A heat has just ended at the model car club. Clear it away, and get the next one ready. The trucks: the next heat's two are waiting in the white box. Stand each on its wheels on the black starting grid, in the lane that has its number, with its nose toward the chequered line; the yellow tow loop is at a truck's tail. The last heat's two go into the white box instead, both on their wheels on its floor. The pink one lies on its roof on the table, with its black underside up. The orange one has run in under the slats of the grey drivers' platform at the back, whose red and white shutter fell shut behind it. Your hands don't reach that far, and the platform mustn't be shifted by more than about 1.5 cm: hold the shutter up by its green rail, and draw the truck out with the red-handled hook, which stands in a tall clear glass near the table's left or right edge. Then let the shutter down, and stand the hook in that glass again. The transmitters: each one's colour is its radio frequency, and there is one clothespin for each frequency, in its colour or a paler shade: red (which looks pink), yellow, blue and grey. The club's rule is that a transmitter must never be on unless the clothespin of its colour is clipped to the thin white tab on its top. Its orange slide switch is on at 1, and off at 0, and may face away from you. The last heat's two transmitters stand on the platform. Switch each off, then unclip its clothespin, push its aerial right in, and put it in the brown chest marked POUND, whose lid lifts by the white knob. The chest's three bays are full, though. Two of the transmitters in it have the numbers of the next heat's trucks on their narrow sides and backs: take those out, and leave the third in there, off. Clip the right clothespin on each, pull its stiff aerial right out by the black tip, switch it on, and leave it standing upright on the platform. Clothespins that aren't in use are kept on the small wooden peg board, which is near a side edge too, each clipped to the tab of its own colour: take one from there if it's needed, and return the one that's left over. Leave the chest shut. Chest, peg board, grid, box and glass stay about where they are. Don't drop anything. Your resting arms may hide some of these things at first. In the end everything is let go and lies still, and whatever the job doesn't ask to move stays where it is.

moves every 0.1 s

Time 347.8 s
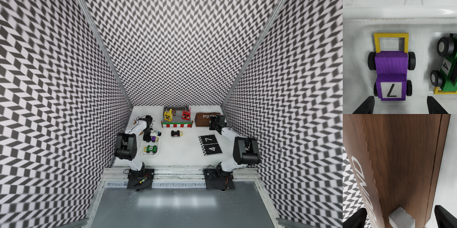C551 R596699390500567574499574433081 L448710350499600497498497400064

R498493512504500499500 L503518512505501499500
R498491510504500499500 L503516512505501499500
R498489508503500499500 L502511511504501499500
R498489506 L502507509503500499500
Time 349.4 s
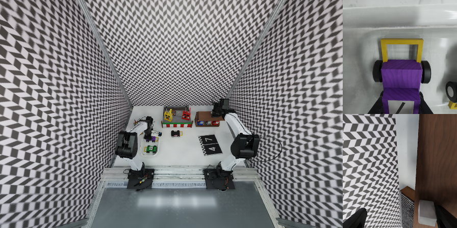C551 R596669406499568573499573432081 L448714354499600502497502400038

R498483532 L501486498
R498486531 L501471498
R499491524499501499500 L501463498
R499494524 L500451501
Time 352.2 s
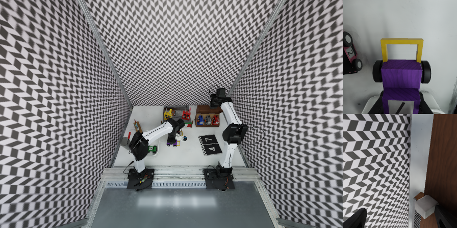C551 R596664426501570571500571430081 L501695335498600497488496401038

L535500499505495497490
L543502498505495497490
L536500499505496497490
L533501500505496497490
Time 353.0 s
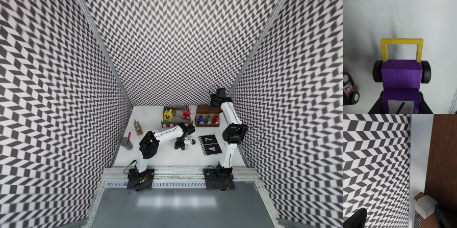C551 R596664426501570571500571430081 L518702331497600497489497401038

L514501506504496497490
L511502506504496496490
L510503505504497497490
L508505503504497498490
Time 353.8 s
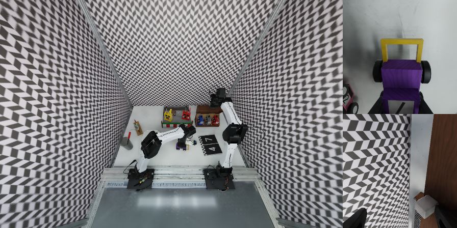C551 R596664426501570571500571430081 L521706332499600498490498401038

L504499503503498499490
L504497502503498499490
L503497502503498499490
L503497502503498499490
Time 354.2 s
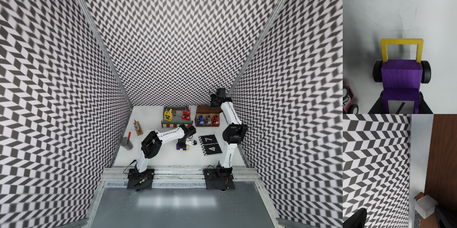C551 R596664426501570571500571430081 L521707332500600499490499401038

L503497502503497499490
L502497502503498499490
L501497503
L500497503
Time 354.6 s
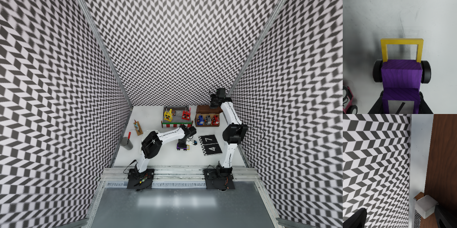C551 R596664426501570571500571430081 L522707332500600499492499400038

L500496502
L500496502
L500496501
L500496501
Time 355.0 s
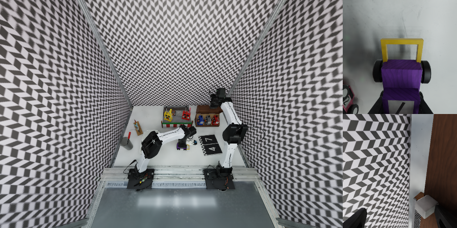C551 R596664426501570571500571430081 L522707332500600500492500400038

L500496500
R501488491 L500499500
R501477483 L500503500
R501468472501499499500 L500508500
R501458461502498497500 L500512501
R501456458502498496500 L501511501
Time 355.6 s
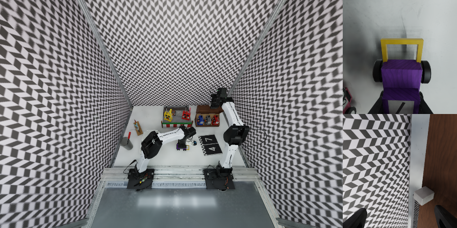C551 R595659421500569572501572431081 L521709332500600500492500400038

R501465452503493490500 L502512502
R502481449502489485500 L502514502
R503495446501486480500 L502515502
R503492451504484478500 L501516501
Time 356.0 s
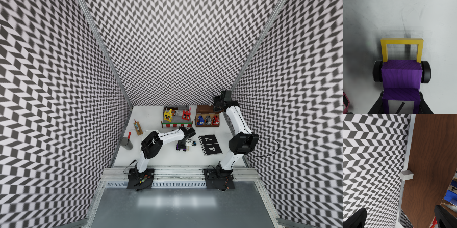C551 R594655406500568573517572433081 L521712332501600501492501400038

R504486454507483477500 L501513501
R504484455508482476500 L500511501
R503489457509482476500 L500509501
R503495459509482476500 L500508501
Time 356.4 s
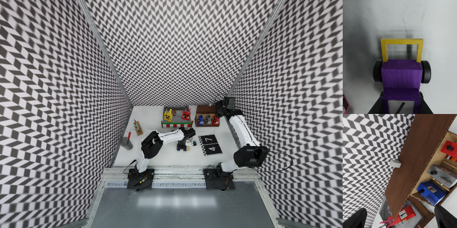C551 R594654392500564577543569442081 L522713332502600502492502400038

R503506463509483476492 L499508500
R503513468509483475492 L499508500
R502520474510484475489 L499508500499500502527
R503524478511485475493 L499508500499500502527
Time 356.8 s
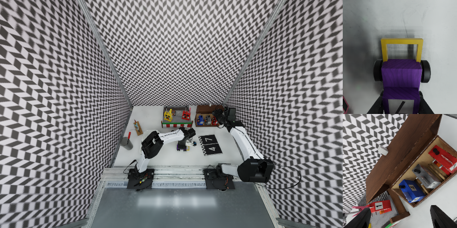C551 R594663381500560580566560455070 L522714332502600501492502400051

R503513487510489481500 L499506500499500502524
R503512489511489482493 L499503500
R503512490513489481493
R503511489510491484500
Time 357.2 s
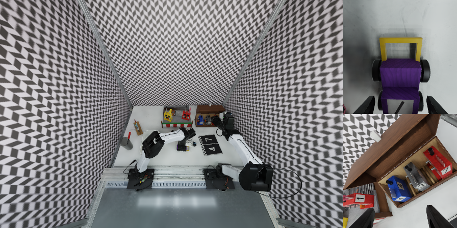C551 R595673376501555584580550467062 L522715332501600501492501400063

R502514491510491483495 L500484501
R502513495512490481495 L500469500
R502514494510491484500 L500467500
R502519496510491482500 L496465499
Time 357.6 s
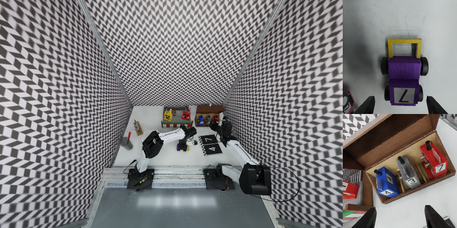C551 R595683373501551586590538477057 L523709333501600501492501400063

R502518501512490480500 L490466496
R501514502511492483500 L490469496
R501520504509492483500 L487471497
R501520508511492481500 L483474497
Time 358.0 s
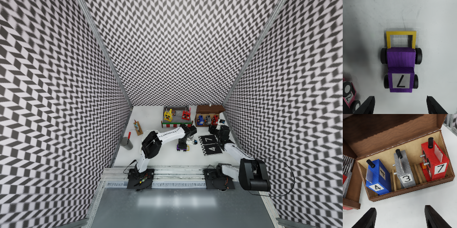C551 R595692373501545589596524487057 L521704332499600500492500400063

R501517507510493484500 L484477497
R501519506510493483500 L472483496
R501513508512492482500 L460489495500500500500
R500513508512492483500 L457492495
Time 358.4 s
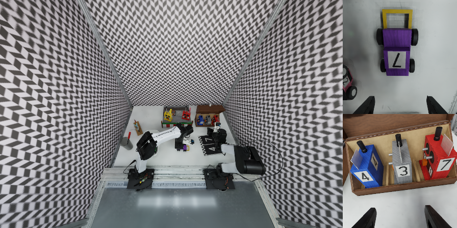C551 R595704374501542591599509495057 L512702331498600499494499400063

R500504505510494488500 L459490498
R500489505510497492500 L462491499502501496500
R500481506510498496500 L460493498502501497500
R501487503506499498500 L458493498502501497500
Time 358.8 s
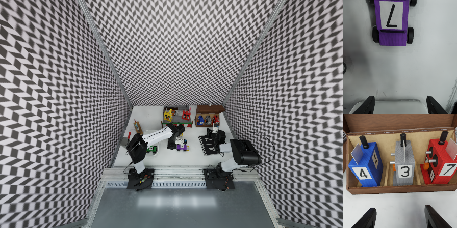C551 R595704375500536593600501499057 L498701330498600499496499400063

R502494500 L458493498502502497500
R500498499 L458494498502502497500
L458494498502502497500
R500500498 L458495497502503498500
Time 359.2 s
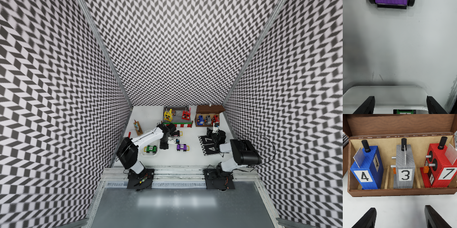C551 R595704375500534594600500500057 L484700330499600500498500400063

L458496496502503498500
L458496496501503499500
L457497495501504499500
L460497495500504499500
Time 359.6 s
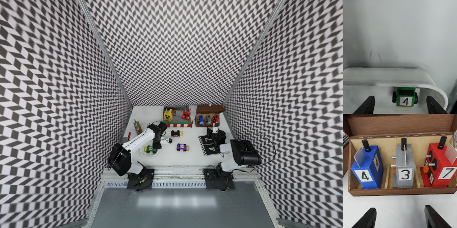C551 R595703375500534594600500500057 L470699330500600501500501400063

L470498492500505500500
L476498492500505500500
L478499492499505500500
L478499491499503500500
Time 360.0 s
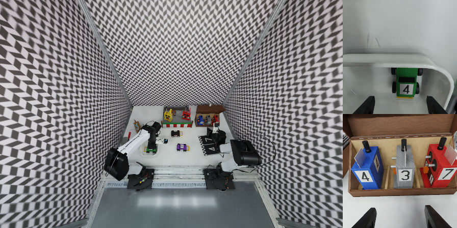C551 R595703375500534594600500500057 L462699330500600502499502400063

L480498492
L484498491499503500500
L487499491499503500500
L488499491498503500500
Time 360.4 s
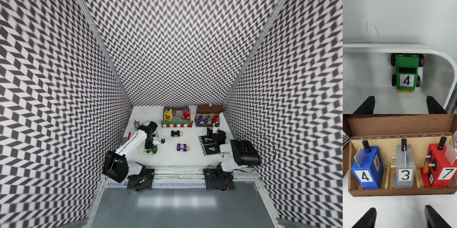C551 R595703375500534594600500500057 L457699330500600502499502400063

L489499491498503500500
L489499491
L490499491
L492499491
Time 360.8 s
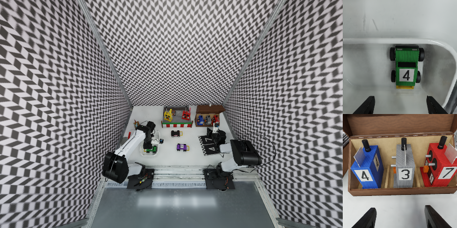C551 R595703375500534594600500500057 L454698330500600502498502400063

L495499491
L498500491
L498500491
L498499491
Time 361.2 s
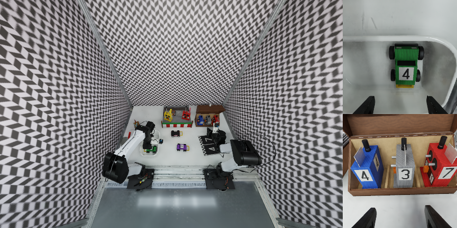C551 R595703375500534594600500500057 L454699330499600502497502400063

L499499492
L499499493
L500500495
L500501497
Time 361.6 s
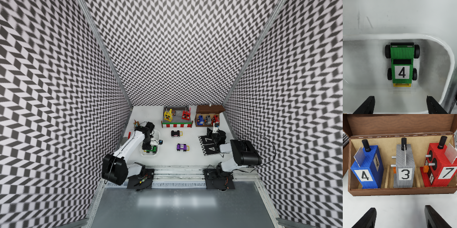C551 R595703375500534594600500500057 L453698328499600501496501400063

hold
hold
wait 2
R494500497498497498500
R488499493495494495500
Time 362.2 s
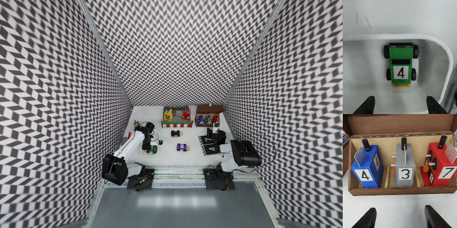C551 R595703375500535594600500500057 L453698328500600501496501400063

R477499488491489492500
R468502483488485489500
R463507481484482487500
R463511480482482486500
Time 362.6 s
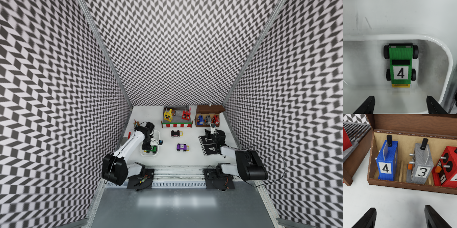C551 R586700370491542590599491514057 L453698328500600501496501400063

R464510481481482485500
R464509480482481485500
R466509478482482484500
R468508477482483484500
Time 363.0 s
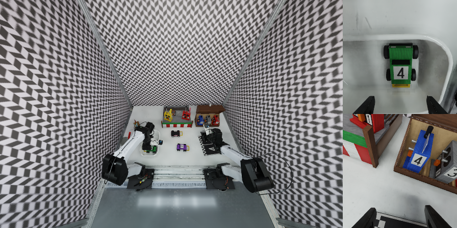C551 R574701364479556580592483536057 L453698328500600501496501400063

R468507477482483484500
R470505478483484483500
R471504478483484483500
R472504477484484483500
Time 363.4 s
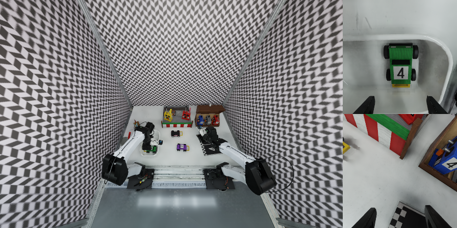C551 R562700359474570567580477555057 L453698328500600501496501400063

R472505477483484483500
R473508476483484482500
R473507476483483482500
R473506476484483482500
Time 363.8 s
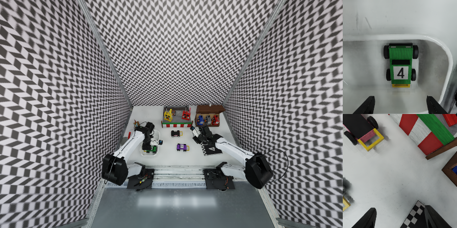C551 R551700352473582551565476572057 L453698328500600501496501400063

R474505476484483483504
R473504475484483483500
R474504474484483482500
R474504474484483482500
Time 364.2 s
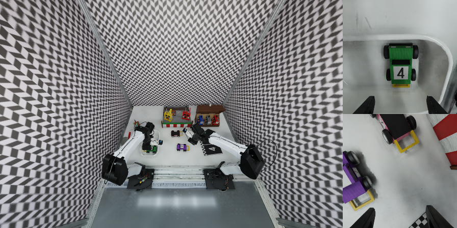C551 R540700347477591534547480586060 L453698328500600501496501400063

R475504474484483482500
R477504474484483482500
R487504479488488486500
R490504480489488486500
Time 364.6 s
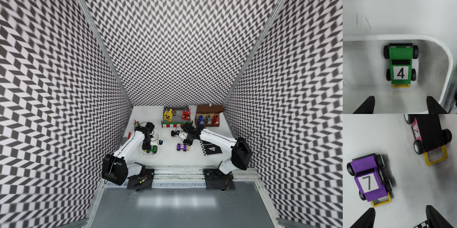C551 R531699342484597521531485594060 L453698328500600501496501400063

R491504480489489487500
R486503482489488487500
R491503485491491490500
R495504485492492490500
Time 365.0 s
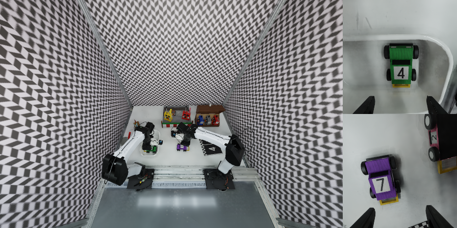C551 R526699339491599513521489597060 L453698328500600501496501400063

R496503485492493491500
R493503486492493492500
R493503487492493492500
R495504487492493493500
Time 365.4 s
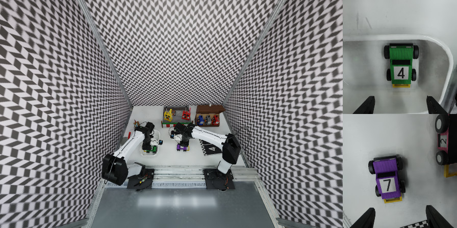C551 R524699337495599509516492598060 L453698328500600501496501400063

R495504487493493493500
R494504486493493493500
R496503488493494494500
R498503490494496495500
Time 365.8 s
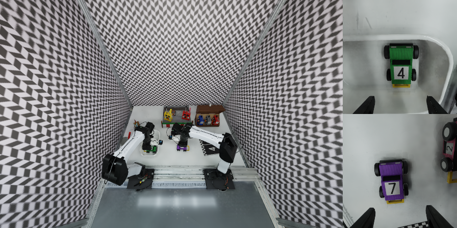C551 R521699336497600506511494599060 L453698328500600501496501400063

R501504491495497495500
R501504492495498495500
R500504493496498496500
R500504493496498496500
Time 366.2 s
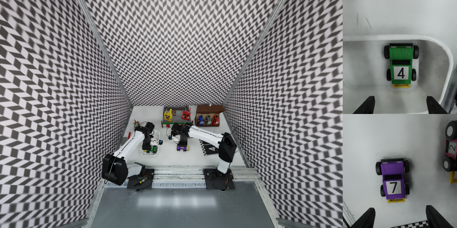C551 R521699335498600505510496599060 L453698328500600501496501400063

R501504493497498497500
R501502495498499498500
R500500498
hold
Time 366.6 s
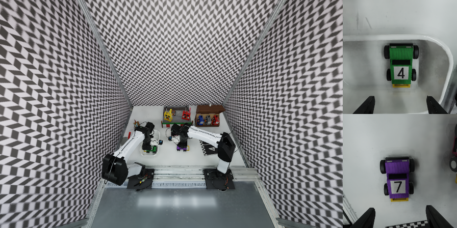C551 R522700333501600502509498600060 L453698328500600501496501400063

hold
hold
hold
R501508500 L500506500
R501516499499500500500 L500512500
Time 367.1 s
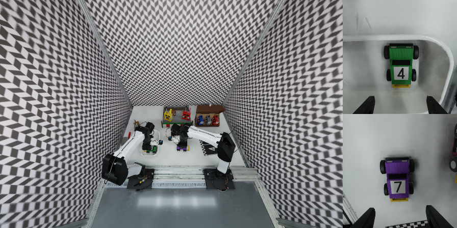C551 R521700333500600502509498600060 L453699328500600500496500400063

R503528498 L500522501
R505539497 L501528502501499499500
R504538498 L502528504
R501532501 L502526506
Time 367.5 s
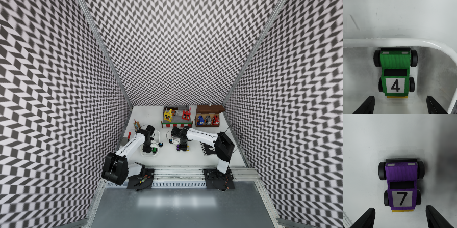C551 R523710332503600500509500600060 L453707326500600499496499400063

R498524503 L503520508
R498521503 L503517508
R499515502 L503515506
R501511501 L503515505
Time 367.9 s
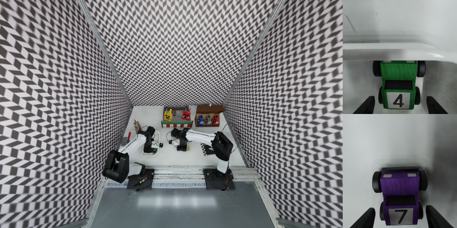C551 R522714333501600501509499600060 L453712327500600501497501400063

R501507501 L502511503
R503506500 L502506503
R504506499 L502503502
R504506498 L501502501
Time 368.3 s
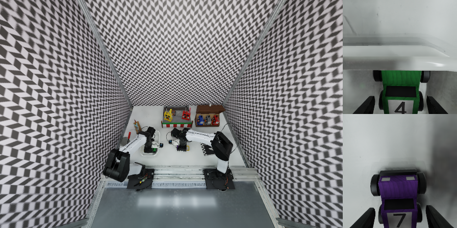C551 R522715333500600502509498600060 L453714328500600502497502400063

R504504499 L501502500
R502502500 L501502500
R501501501500500500460 L501502500
R501500500500500500460
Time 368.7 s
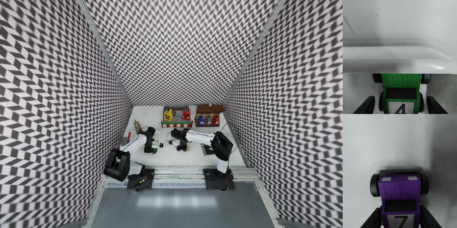C551 R522716332500600501508499600042 L453715328500600501497501400063

R501500500500500500460
R501500500500500500460
R501500500500500500460
R501500500500500500460
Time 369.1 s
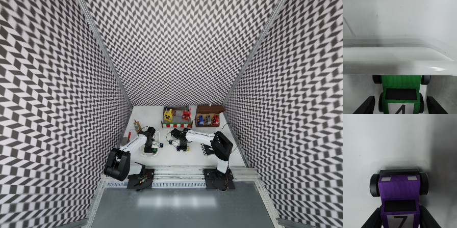C551 R522716332500600501508499600042 L453715328501600501497501400063

L500500500500500500460
L500500500500500500460
L500500500500500500460
L499501498499500501463
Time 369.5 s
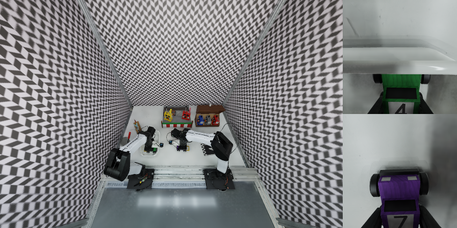C551 R522716332500600501508499600042 L454714329501600502497502400038

L499501498499500501463
L499501498499500501463
L499501498
L499501498
R501485499 L499501498
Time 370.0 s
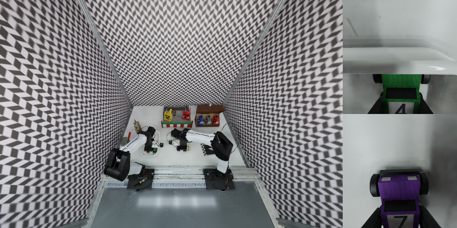C551 R522716332500600501508499600042 L454714329501600502497502400038

R501470499 L499501498
R501465500 L498501498
R503456503 L498482498
R505451507502499503490 L498462498
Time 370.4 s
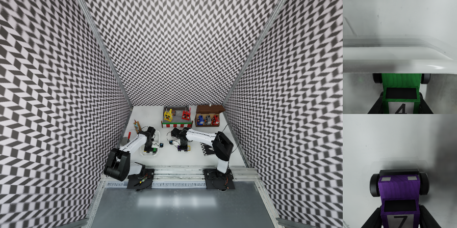C551 R524711331504600499508501600042 L453713328500600500497500400038

R515456511503498504490 L499448499
R523464513503497503490 L500439504
R524473512502497502490 L499447501
R530481511501496501490 L501458495500500500490
